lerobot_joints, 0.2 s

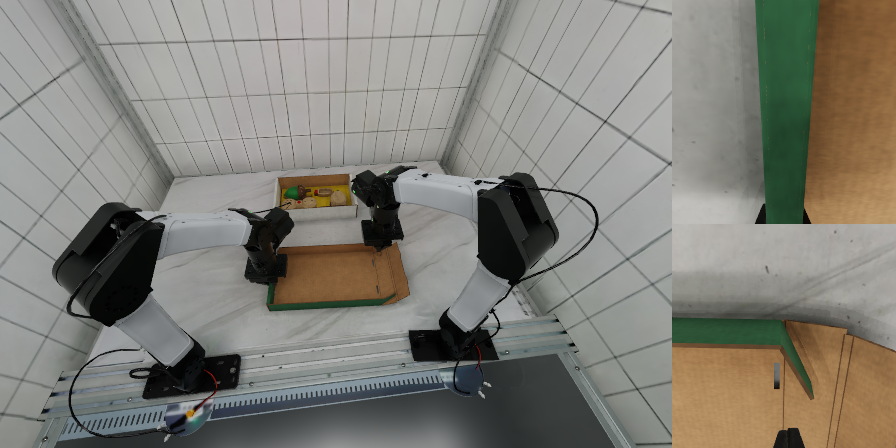R joints 35 93 68 -62 2 32, 256 -168 78, 5 -1 -100, -4 -100 1, 0. L joints -38 94 54 -48 0 -35, 213 136 20, 2 -1 -100, -6 -100 1, 8. Camera -164 -1 675, 66 -7 -75, -11 -99 0
{"right_j1.pos": 35.1, "right_j2.pos": 93.4, "right_j3.pos": 67.5, "right_j4.pos": -62.3, "right_j5.pos": 2.2, "right_j6.pos": 31.9, "right_grip.pos": 0, "left_j1.pos": -38.3, "left_j2.pos": 94.5, "left_j3.pos": 53.9, "left_j4.pos": -48.0, "left_j5.pos": 0.0, "left_j6.pos": -34.8, "left_grip.pos": 9}

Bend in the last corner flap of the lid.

{"right_j1.pos": 38.3, "right_j2.pos": 86.8, "right_j3.pos": 60.6, "right_j4.pos": -64.2, "right_j5.pos": 0.1, "right_j6.pos": 36.7, "right_grip.pos": 0, "left_j1.pos": -38.5, "left_j2.pos": 94.3, "left_j3.pos": 53.8, "left_j4.pos": -48.4, "left_j5.pos": -1.0, "left_j6.pos": -35.0, "left_grip.pos": 0}
